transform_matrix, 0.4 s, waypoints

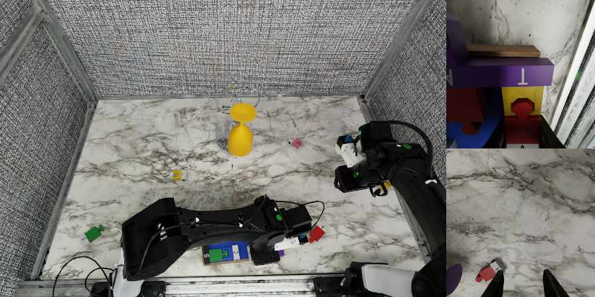R 261 -305 142, 25 5 -97, 17 -99 -1, 40. L 100 -58 52, -1 -3 -100, -99 -12 1, 30. Camera -92 49 844, 57 -1 -82, -2 -100 0
right matrix: 0.954 0.167 0.248 0.261 0.160 -0.986 0.050 -0.305 0.253 -0.008 -0.968 0.142; gripper: 0.040
left matrix: 0.118 -0.993 -0.010 0.100 -0.993 -0.118 -0.029 -0.058 0.027 0.013 -1.000 0.052; gripper: 0.030

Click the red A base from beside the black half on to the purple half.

right matrix: 0.954 0.168 0.247 0.261 0.161 -0.986 0.049 -0.305 0.252 -0.007 -0.968 0.142; gripper: 0.051
left matrix: 0.118 -0.993 -0.010 0.100 -0.993 -0.118 -0.018 -0.054 0.016 0.012 -1.000 0.048; gripper: 0.040
